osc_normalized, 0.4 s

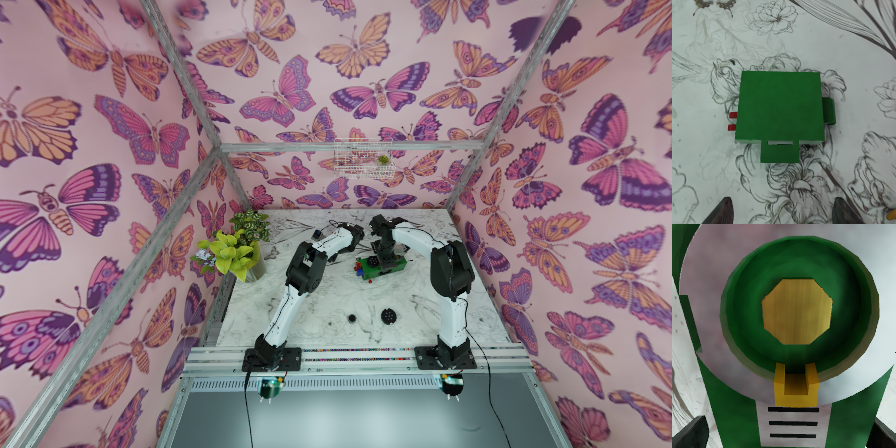R 363 -124 66, 1 2 -100, -97 -25 -2, 91. L 420 138 64, 32 62 -71, 90 -42 3, 56. Camera -114 77 889, 65 0 -76, -1 -100 0

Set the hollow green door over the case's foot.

[-0.003, -0.005, 0.099, -0.006, 0.007, -0.008, -1.00, 0.001, 0.001, -0.001, 0.000, 0.000, 0.000, -0.22]
